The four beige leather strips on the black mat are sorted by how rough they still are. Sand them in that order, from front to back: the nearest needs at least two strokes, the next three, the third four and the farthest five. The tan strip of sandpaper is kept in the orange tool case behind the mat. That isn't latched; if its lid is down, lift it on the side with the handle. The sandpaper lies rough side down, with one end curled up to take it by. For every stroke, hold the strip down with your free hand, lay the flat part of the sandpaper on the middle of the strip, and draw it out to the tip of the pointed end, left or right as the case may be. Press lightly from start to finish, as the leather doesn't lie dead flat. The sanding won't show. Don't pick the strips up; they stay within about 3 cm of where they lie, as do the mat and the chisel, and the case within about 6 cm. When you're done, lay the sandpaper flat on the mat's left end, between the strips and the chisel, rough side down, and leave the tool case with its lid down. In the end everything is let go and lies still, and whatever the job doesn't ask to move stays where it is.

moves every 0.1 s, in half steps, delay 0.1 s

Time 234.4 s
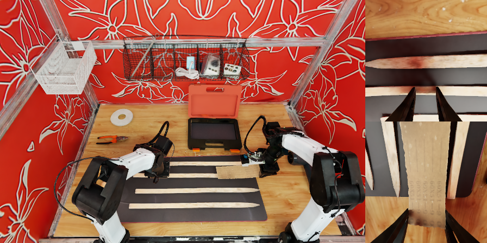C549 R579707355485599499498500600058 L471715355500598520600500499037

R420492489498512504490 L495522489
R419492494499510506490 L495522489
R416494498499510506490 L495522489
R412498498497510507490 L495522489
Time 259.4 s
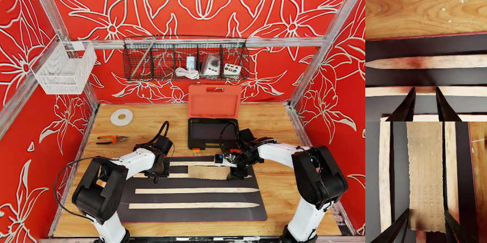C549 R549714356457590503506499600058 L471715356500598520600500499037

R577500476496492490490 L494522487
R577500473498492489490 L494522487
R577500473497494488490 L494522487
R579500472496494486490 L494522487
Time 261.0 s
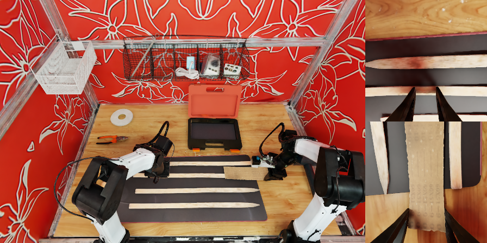C549 R590715356467594505506497600058 L471715356500598520600500499037

R559500473492492498490 L494522487
R549496472490492499490 L494522487
R528480473491492501490 L494522487
R511464472491494501490 L494522487
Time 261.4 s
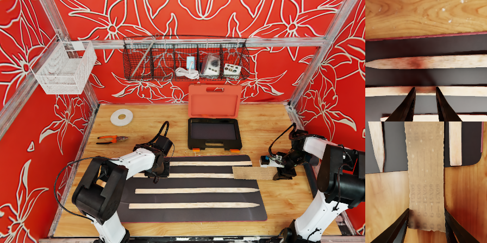C549 R600714357469595505506496600058 L471715356500598520600500499037

R497456469490494504490 L494522487
R493450469490496504490 L494522487
R477456470494496501490 L494514487
R461464472494498499490 L494504487
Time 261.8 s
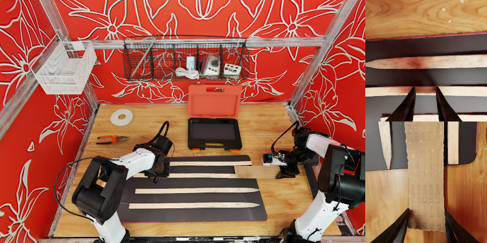C549 R600710356469595503504498600058 L471715356500598520600500499037

R436474474493498497490 L494488487
R417482472491502496490 L494474487
R417488469491504496490 L494462487
R420490470492514495490 L493450485
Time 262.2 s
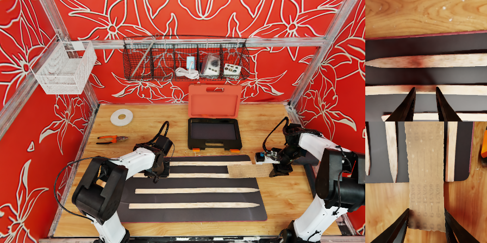C549 R590707356470596502500498600058 L471714355500598518600501499037

R422490473494522494490 L488442481
R435490475495524496490 L486448478
R436490474496534498490 L475456464499500503540
R440492471497546499490 L467460450499500503540
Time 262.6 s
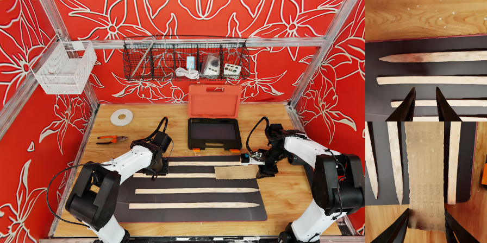C549 R576706354473596502504499600058 L471707354500598520600500499046

R435492467497556499490 L457464435499500503529
R434492470500560500490 L448472424498500504509
R438492473500564500490 L446480421497500502500
R440494476501568502490 L446482421
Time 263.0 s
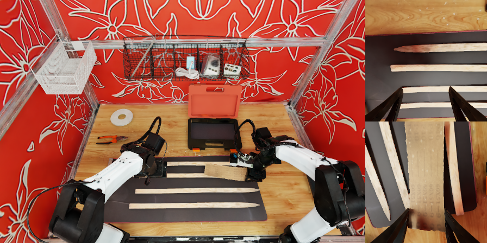C549 R564706350474596507525500597058 L465700348501597523600499500084

R440494476501568502490 L451484422497502502500
R440494479501570502490 L457486423
R441494480503570501490 L466494434494502501500
R442494482504570502490 L473500446492502503500
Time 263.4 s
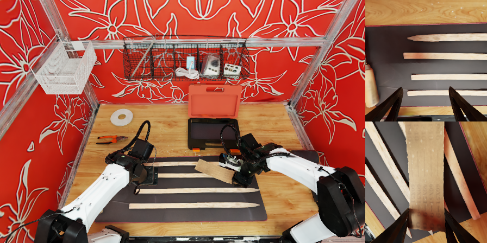C549 R552706345478597512550500587058 L458695340501596527600498502084

R444494483504570502490 L485508460492504503500
R446492484504572502490 L493512469491504501500
R445492487506572501490 L494512475491504501500
R443492491506572501490 L496512479494502501500
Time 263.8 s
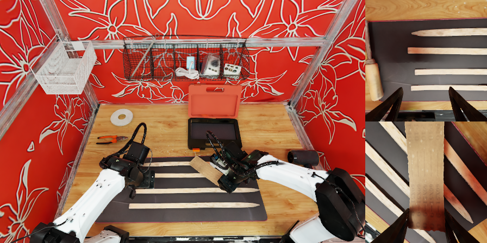C549 R541706340482597518572500570058 L456694336501597526600499501084

R440494495507570503490 L497512480494502501500
R441494497507570503490 L497510480494502501500
R443494495506570501490 L498508485
R443492495507570500490 L501504490
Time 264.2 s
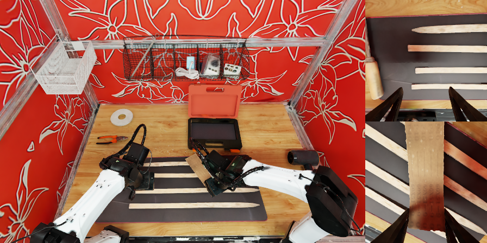C549 R528705336488597523588500547058 L455695335500597524600500501084

R447494491506570499490 L501502494
R452496487505570497490
R459498488505570497490
R469498491505566497490
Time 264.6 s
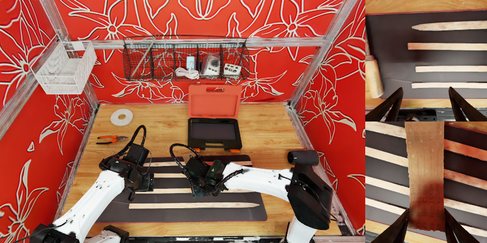C549 R515705334493596527598501520058 L455695334500597523600500501084

R489500497506552494490
R497500499506548494490
R502502499505544492490
R499502498505540492490
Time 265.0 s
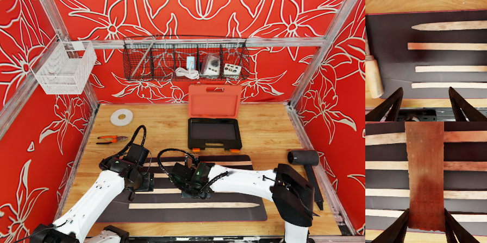C549 R508705332499596528600502496058 L455695334500597523600500501084

R504502500505530492490
R510500501505528492490
R511500503506526491490
R507500503506526491490
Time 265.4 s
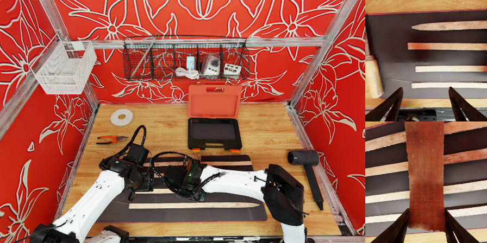C549 R505706331503596527598502481058 L455695334500597523600500501084

R506502501506526491490
R507502500505526492490
R514500503505518492490
R519500504505512490490
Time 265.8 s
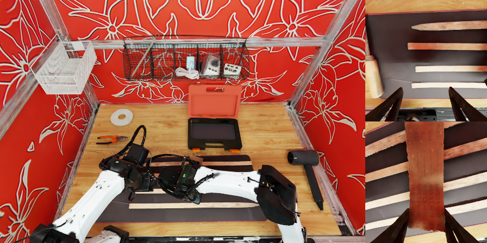C549 R502706330506596527595502470058 L455695334500597523600500501084

R522498505505506490490
R520498506505504490490
R519498507506502491490
R519498507506502491490
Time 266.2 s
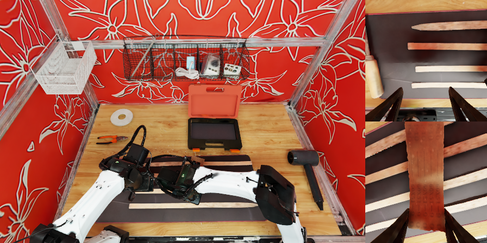C549 R502706330507596526594502467058 L455695334500597523600500501084

R515500505505502492490
R512500504503500493490
R508500502
R504502500
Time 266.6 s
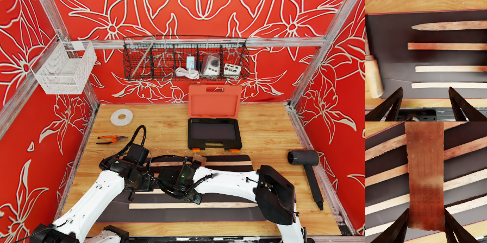C549 R504706331511595529594500466058 L455695334500597523600500501084

hold
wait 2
R496502498498504501490
R492504495498508501490
R486506492497518502490
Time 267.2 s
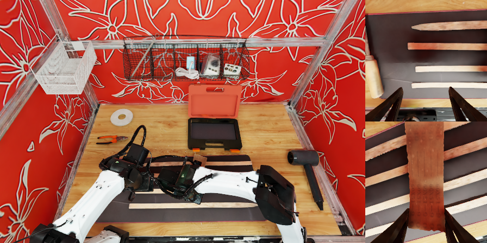C549 R505706331512595529594499466058 L455695334500597523600500501084

R478506488498528504490
R478512488496528505490
R484520486495528503490
R494524490495520503490
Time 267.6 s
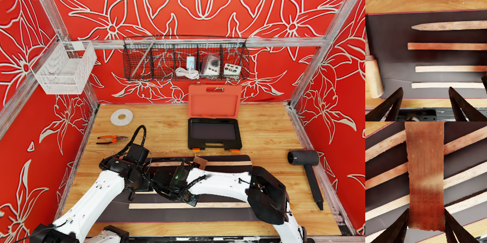C549 R501708330514595528590500457058 L455695334500597523600500501084

R497524492495514503490
R497518492495508503490
R496516493495506503490
R497516492495504503490
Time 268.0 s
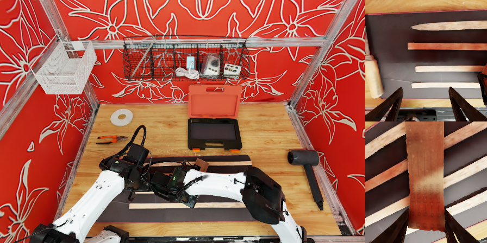C549 R501710330516595527587499451058 L455695334500597523600500501084

R497514492495502503490
R497510492495502503516
R499508491495502503516
R499508491495502503512
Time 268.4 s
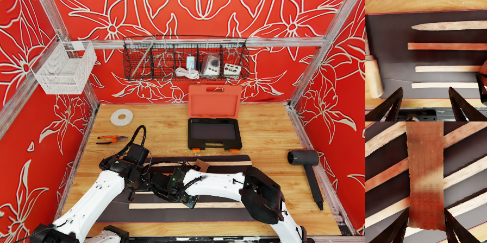C549 R501711330516595527587500451066 L455695334500597523600500501084

R499508491495502503500
R500506493
R500502496
hold
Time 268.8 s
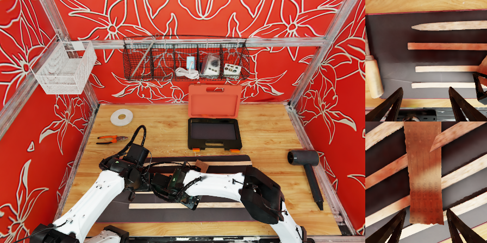C549 R501712329515596525587499450072 L455695334500597523600500501084

hold
R498488501
R500478500
R501456502
R502434503
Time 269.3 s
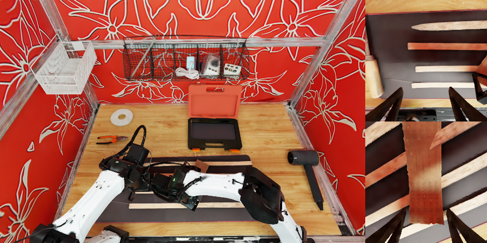C549 R501713329515596524587499450072 L455695334500597523600500501084

R513424513501496502500
R527424521501492502500
R552438531498486501500
R570454544497482499500
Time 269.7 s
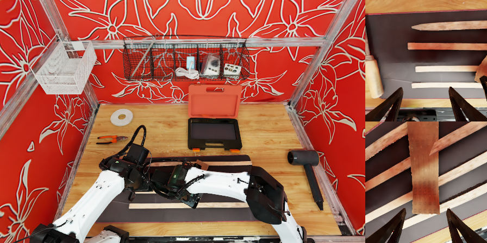C549 R502706330514596524587499451072 L455695334500597523600500501084

R581472551496478498500
R573480553497474499500
R564480554499470503500 L509502499502502499500
R560478555499470506500 L517502497502506499500
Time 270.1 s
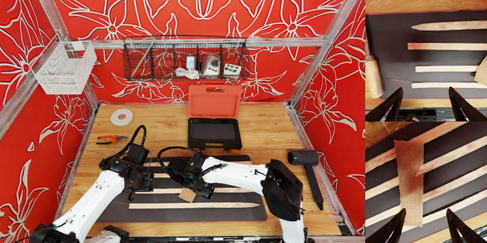C549 R516704336516596521590495457072 L455695334500597523600500501084

R558478556500470507500 L536504494503512498500
R558478556500468507500 L552506493506514499500
R558480556501468506500 L564506493508516497500
R558480556500468504500 L567508494508514497500
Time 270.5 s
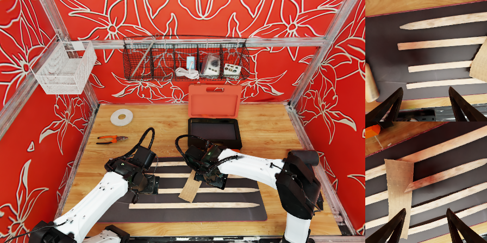C549 R528703344513597520594494466072 L462696332503597524600499490084

R558480556500468504500 L566508497511514498500
R560480555500468504500 L567512498509512499500
R562482554500466504500 L567512498512512500500
R563482552503466505500 L569510502512512500500
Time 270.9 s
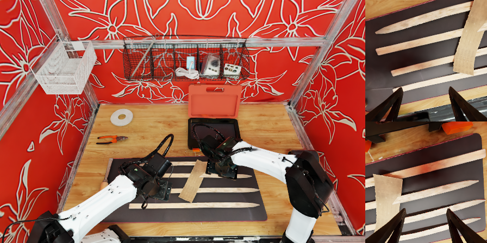C549 R539703351511598518597493476072 L474697329508596526597498477084

R562482554503466505500 L569508502512514497500
R562480554503466505500 L570506503512512497500
R537480541503472505500 L550500509511506498500
R532480537505474504500 L550498512511506498500
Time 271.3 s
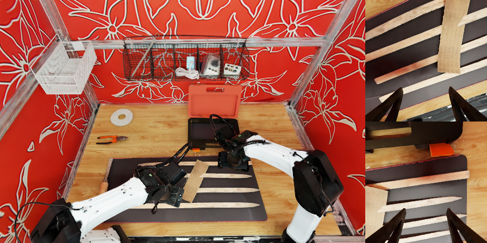C549 R550703358509598517599493486072 L485700326512596527593499465084

R530480533505476504500 L551494513511506495500
R528480534505478504500 L553490514513506494500
R525480532505484504500 L552488512513506494500
R514480527506486506500 L546488514511504495500
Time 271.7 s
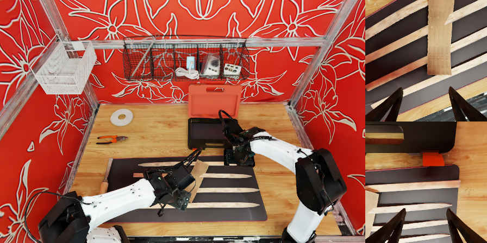C549 R556703362508598516600493494072 L491702325513595528591499458084

R505478523508488505500 L540488515511502495500
R503478524508490505500 L536488516508500495500
R503478524508492505500 L530488514508500495500
R503478524508492505500 L526488515508498495500
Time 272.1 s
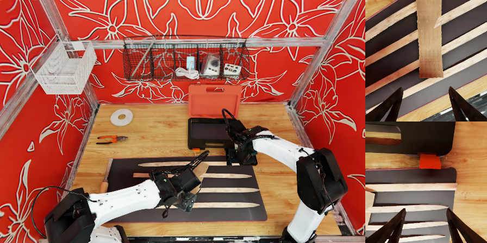C549 R558704362507599515600493498072 L496702325516594529589500454084

R500478523508494505500 L526488515508500497500
R498478523508496505500 L527490514508500497500
R497478521509496504500 L527490514508500497500
R497480521509496504500 L522490512508500497500
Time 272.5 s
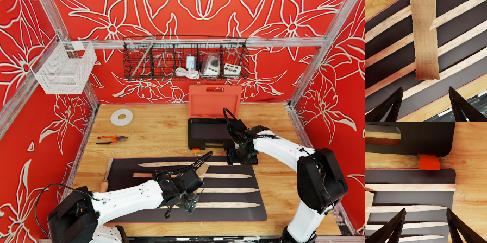C549 R559703363507599515600493500072 L498702325517594530588500452084

R497480518508496505500 L516488514507498496500
R497480518508498505500 L514486515507496496500
R498484515508500505500 L512488516505496497500
R498488508507500503500 L511488514506496499500
